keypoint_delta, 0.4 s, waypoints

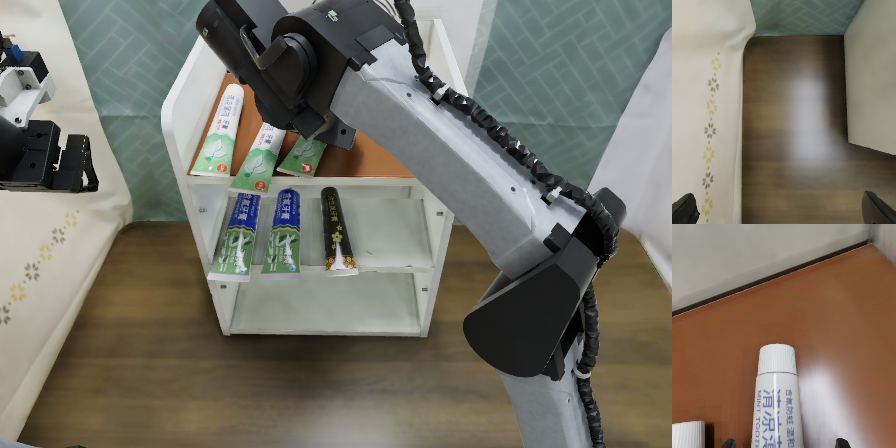R -9 310 514, 17 57 80, 94 16 -31, 52. L -324 343 421, -1 86 50, 100 2 -2, 93. Camera 660, 0 70 72, 100 0 0

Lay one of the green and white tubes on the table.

R501505506501506495493503499
